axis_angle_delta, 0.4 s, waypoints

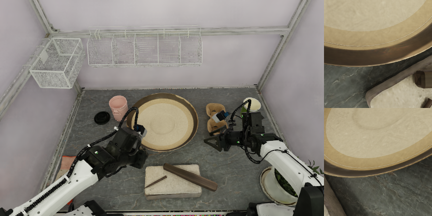R 293 -154 172, 36 77 -53, 74 -58 -35, 56. L 215 123 181, 44 -40 -80, -41 -89 21, 28. Camera -115 37 877, 63 1 -78, -1 -100 -2

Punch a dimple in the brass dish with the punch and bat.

right position: -7.7 2.4 -1.7; rotation: -0.31 -0.89 0.33 16.1; gripper: 5.7
left position: -4.6 -3.7 -1.4; rotation: 0.51 0.09 -0.86 31.0; gripper: 2.7
